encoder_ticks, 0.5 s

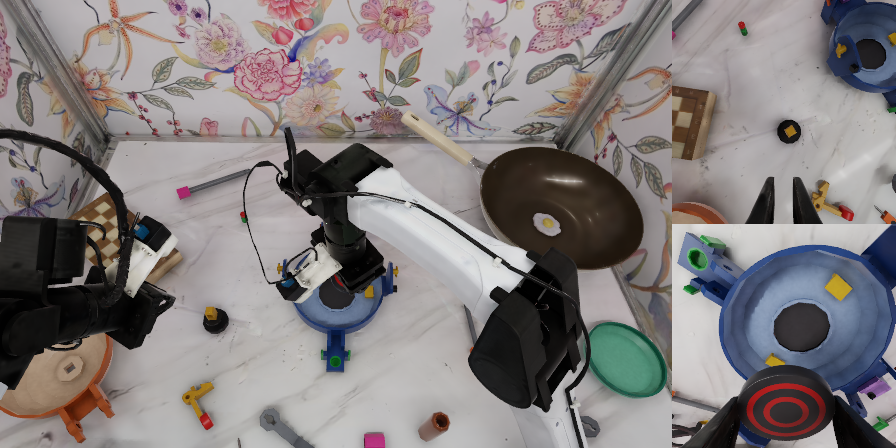R joints 43 128 122 -85 5 -82, 325 -23 115, 6 -9 -99, 83 56 0, 66. L joints -3 58 52 -53 15 22, 248 246 173, 49 -29 -82, -49 -87 1, 14. Camera 8 8 696, 58 -1 -81, 0 -100 1
2535,3509,3440,1083,2105,1118,66,2009,2705,2637,1448,2215,2293,14

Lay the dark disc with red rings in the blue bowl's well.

2557,3551,3390,1193,2129,1043,61,2009,2705,2637,1448,2215,2293,14
